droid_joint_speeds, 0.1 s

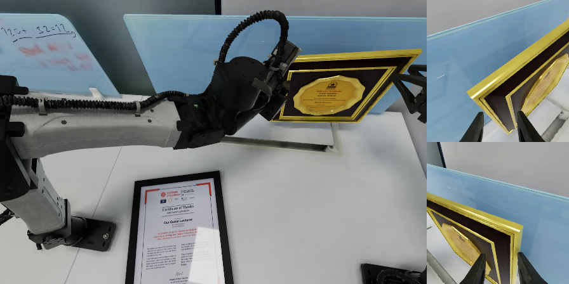R joints -2 64 38 16 -35 -11, 363 -317 262, 82 55 -16, 56 -82 8, 37. L joints -60 115 86 15 -26 4, 359 -76 237, 82 -53 -23, -57 -80 -18, 37. Camera 1 -9 568, 48 14 -87, 15 -99 -7

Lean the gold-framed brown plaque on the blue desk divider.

[-0.04, 0.00, -0.03, -0.07, 0.10, 0.01, 0.63, 0.01, 0.01, -0.04, -0.09, -0.10, -0.03, 0.62]
